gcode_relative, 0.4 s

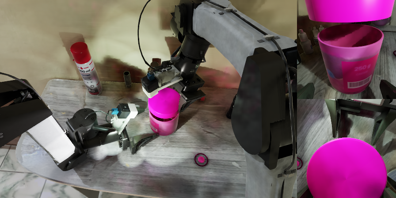R 337 -136 128, -22 27 -94, 80 59 -2, 88. L 305 -65 36, 41 -90 -14, -91 -41 0, 92. Camera 3 -113 595, 57 7 -82, 7 -100 -4

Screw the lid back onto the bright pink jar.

T1 G91 G1 X-1.1 Y-0.9 Z-7.6 A0.2 B-0.3 C0.1 S47.5
T2 G91 G1 X9.5 Y-18.2 Z-0.4 A-1.3 B-0.3 C0.3 S91.8
